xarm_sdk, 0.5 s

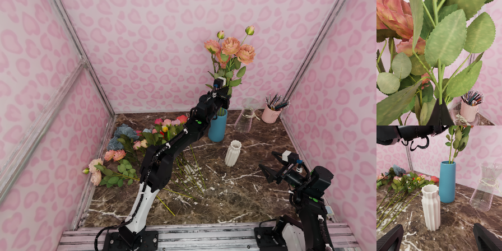R 251 -273 205, 78 61 -9, 62 -79 0, 91. L 535 -120 366, 77 -61 20, -63 -78 4, 0. Camera -96 71 876, 63 -1 -77, -3 -100 -1
right.set_servo_cartesian([250.6, -273.1, 204.5, -177.0, -84.8, 35.0])
right.set_gripper_position(847)
left.set_servo_cartesian([535.4, -119.9, 365.9, 11.7, -78.4, 129.7])
left.set_gripper_position(2)

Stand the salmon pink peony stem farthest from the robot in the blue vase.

right.set_servo_cartesian([250.6, -273.0, 204.6, -177.8, -84.8, 35.8])
right.set_gripper_position(849)
left.set_servo_cartesian([543.3, -116.3, 348.3, 20.8, -79.4, 121.7])
left.set_gripper_position(278)
